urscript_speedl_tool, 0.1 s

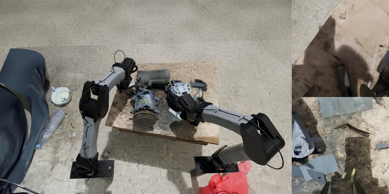R 240 857 378, 9 94 33, 85 10 -52, 30. L -129 858 576, -8 97 21, 88 -3 48, 54. Camera 901, 0 86 51, 100 0 0

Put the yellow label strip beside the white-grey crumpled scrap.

speedl(in_tool([0.000, 0.000, 0.000, 0.00, -0.02, -0.03]), a=5) # right
rq_move(172) # right
speedl(in_tool([0.000, 0.000, 0.000, 0.00, 0.00, 0.00]), a=5) # left
rq_move(105) # left
